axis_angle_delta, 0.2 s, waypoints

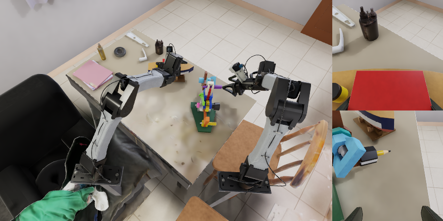R 467 -276 86, 45 72 -54, 84 -54 -1, 70. L 568 28 98, 87 5 -49, 6 -100 0, 70. Camera -189 0 857, 53 3 -85, 5 -100 -1

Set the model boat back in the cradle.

right position: 0.0 0.0 -0.1; rotation: -0.25 0.42 0.87 0.5; gripper: 6.9
left position: 0.0 -0.2 0.4; rotation: 0.44 0.59 -0.68 0.6; gripper: 2.9
